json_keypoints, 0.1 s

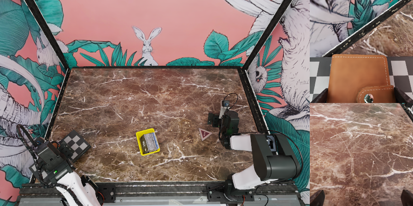R 379 -325 49, 86 -14 -50, -9 -99 11, 95. L 155 471 90, 48 55 -68, 76 -65 1, 79. Camera -93 42 893, 54 -2 -84, -1 -100 1
{"right": {"points": [276.4, -308.1, 109.2, 384.5, -267.9, 42.9, 373.7, -381.5, 55.8]}, "left": {"points": [98.0, 404.5, 171.6, 192.9, 439.2, 90.1, 117.4, 502.9, 89.3]}}

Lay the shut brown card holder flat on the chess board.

{"right": {"points": [276.5, -308.1, 109.3, 384.6, -267.9, 43.1, 373.7, -381.5, 56.0]}, "left": {"points": [98.5, 406.2, 153.1, 189.5, 443.0, 71.0, 122.1, 500.7, 70.2]}}
